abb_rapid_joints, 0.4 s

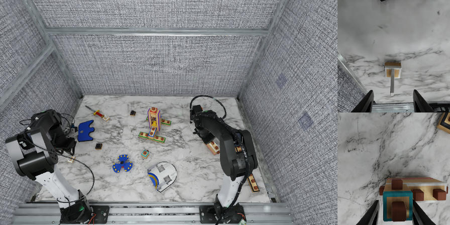R joints 14 104 75 -55 22 72, 354 -280 67, 16 -35 -92, -86 -51 4, 44. L joints 27 108 81 -72 -6 34, 267 460 67, -20 3 -98, -14 -99 0, 56. Camera -128 -60 869, 64 -1 -77, 0 -100 1
T_ROB_R: MoveAbsJ [14.1,104.4,74.7,-55.1,22.1,72.3], vmax, fine, tool0;
T_ROB_R: g_MoveTo 44.3;
T_ROB_L: MoveAbsJ [27.2,108.3,80.6,-71.6,-6.3,34.2], vmax, fine, tool0;
T_ROB_L: g_MoveTo 55.7;

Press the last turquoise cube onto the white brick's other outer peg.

T_ROB_R: MoveAbsJ [22.3,101.2,82.8,-66.9,21.7,77.8], vmax, fine, tool0;
T_ROB_R: g_MoveTo 53.2;
T_ROB_L: MoveAbsJ [27.2,108.3,80.6,-71.6,-6.3,34.1], vmax, fine, tool0;
T_ROB_L: g_MoveTo 55.9;
